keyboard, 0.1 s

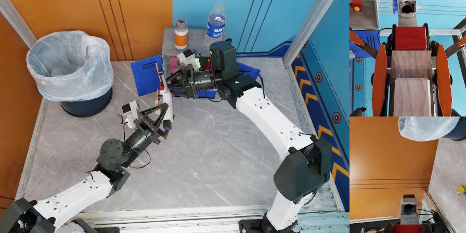R -25 551 394, -98 21 -2, 21 97 10, 27. L -20 566 313, 69 -24 68, -20 -97 -14, 80. Camera 860, 0 88 47, 100 0 0

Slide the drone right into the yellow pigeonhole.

R> x27 L> a1 f1 s7
